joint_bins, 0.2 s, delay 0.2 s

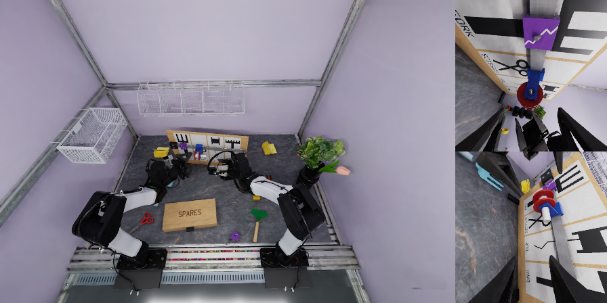R joints 32 95 53 16 -13 -63, 390 -23 156, 63 65 -42, 65 -14 75, 48. L joints -16 90 36 46 21 -91, 405 118 179, 78 -61 -15, 18 -2 98, 76. Camera -120 -66 886, 63 0 -77, -1 -100 -1

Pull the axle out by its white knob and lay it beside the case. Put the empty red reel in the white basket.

129 133 132 129 128 128 129 128 128 128 128 128 128 209
